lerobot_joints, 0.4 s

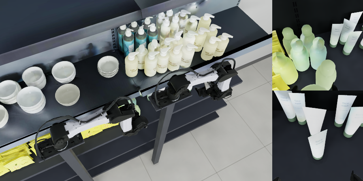R joints -92 190 110 -16 -58 -97, 132 -678 -317, 85 2 -52, 3 -100 -1, 79. L joints -91 183 90 41 -57 -47, 139 -133 -263, 84 -36 -41, -38 -92 2, 36. Camera -516 156 1116, 48 -23 -84, -43 -90 0
{"right_j1.pos": -91.6, "right_j2.pos": 190.1, "right_j3.pos": 109.8, "right_j4.pos": -16.3, "right_j5.pos": -58.0, "right_j6.pos": -96.8, "right_grip.pos": 86, "left_j1.pos": -90.6, "left_j2.pos": 182.7, "left_j3.pos": 90.4, "left_j4.pos": 41.1, "left_j5.pos": -56.6, "left_j6.pos": -47.1, "left_grip.pos": 40}

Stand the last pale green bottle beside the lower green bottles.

{"right_j1.pos": -91.6, "right_j2.pos": 190.1, "right_j3.pos": 109.8, "right_j4.pos": -16.3, "right_j5.pos": -58.0, "right_j6.pos": -96.8, "right_grip.pos": 87, "left_j1.pos": -84.6, "left_j2.pos": 196.2, "left_j3.pos": 107.9, "left_j4.pos": 37.9, "left_j5.pos": -57.9, "left_j6.pos": -45.7, "left_grip.pos": 0}
